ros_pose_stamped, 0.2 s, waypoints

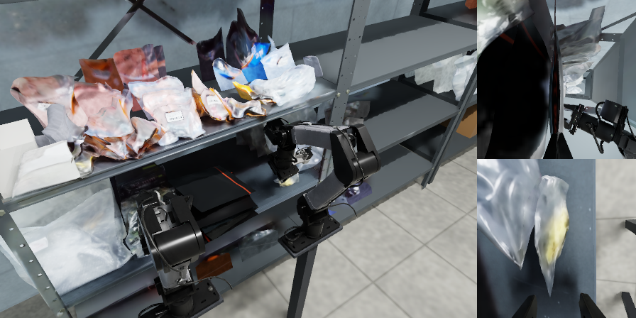R 213 -267 77, 27 -17 -95, -96 8 -28, 38. L 243 73 125, 49 -85 -19, 10 -16 98, 0. Camera -467 357 856, 66 -43 -61, -55 -84 0
right_pose: {position: {x: 0.2126, y: -0.2671, z: 0.0766}, orientation: {x: -0.661, y: 0.733, z: -0.153, w: 0.045}}
right_gripper: {position: 0.0383}
left_pose: {position: {x: 0.2429, y: 0.0729, z: 0.1251}, orientation: {x: 0.745, y: 0.200, z: 0.164, w: 0.615}}
left_gripper: {position: 0.0000}

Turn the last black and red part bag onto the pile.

right_pose: {position: {x: 0.2177, y: -0.2679, z: 0.0791}, orientation: {x: -0.659, y: 0.732, z: -0.165, w: 0.054}}
right_gripper: {position: 0.0375}
left_pose: {position: {x: 0.2378, y: 0.0712, z: 0.1228}, orientation: {x: 0.747, y: 0.187, z: 0.155, w: 0.618}}
